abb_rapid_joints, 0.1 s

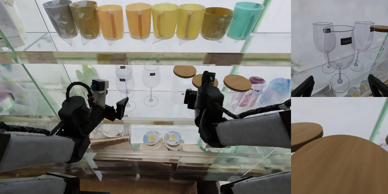R joints 17 79 20 44 30 6, 370 -205 104, 95 -23 -22, -23 -97 2, 87. L joints -9 69 8 55 15 1, 322 135 119, 91 -41 -9, -41 -91 0, 93. Camera -88 0 513, 72 4 -69, 4 -100 -1
T_ROB_R: MoveAbsJ [17.1,79.0,20.4,44.0,29.6,6.0], vmax, fine, tool0;
T_ROB_R: g_MoveTo 86.9;
T_ROB_L: MoveAbsJ [-8.5,69.0,8.4,55.4,15.4,1.2], vmax, fine, tool0;
T_ROB_L: g_MoveTo 93.2;

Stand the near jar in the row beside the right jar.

T_ROB_R: MoveAbsJ [22.8,82.6,26.0,40.2,49.3,14.2], vmax, fine, tool0;
T_ROB_R: g_MoveTo 75.8;
